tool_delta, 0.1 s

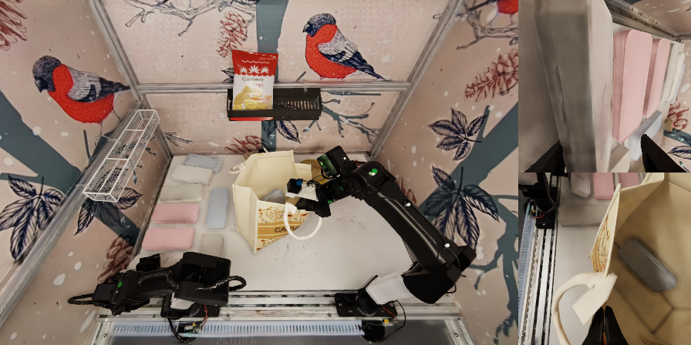R 117 586 343, -64 77 4, 3 -2 100, 4. L -382 817 242, -12 71 69, -2 -70 71, 66. Camera 887, -1 77 64, 100 1 0

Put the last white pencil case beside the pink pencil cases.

R500500500500500500496 L496479487500496502501
